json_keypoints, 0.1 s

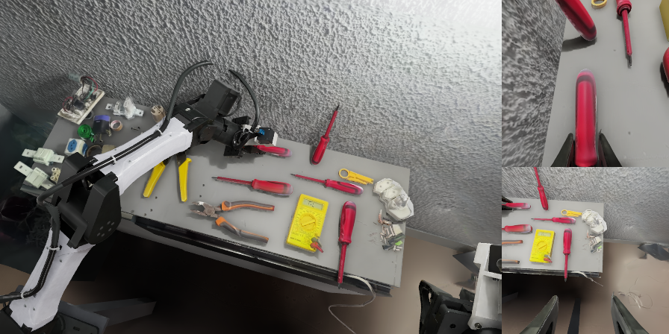R 287 -323 302, 60 4 -80, 10 -99 3, 49. L 544 8 22, 19 -72 -66, -98 -9 -18, 21. Camera 216 -70 750, 34 11 -93, 31 -95 0
{"right": {"points": [215.5, -327.6, 398.1, 283.8, -288.8, 301.1, 290.7, -357.0, 302.9]}, "left": {"points": [520.7, 94.5, 101.3, 523.6, 5.9, 17.8, 564.1, 9.7, 25.4]}}

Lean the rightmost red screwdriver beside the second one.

{"right": {"points": [211.6, -306.4, 372.7, 283.6, -267.2, 278.6, 294.2, -334.7, 283.6]}, "left": {"points": [509.0, 91.1, 143.1, 524.5, 2.7, 62.9, 544.0, 5.7, 65.8]}}
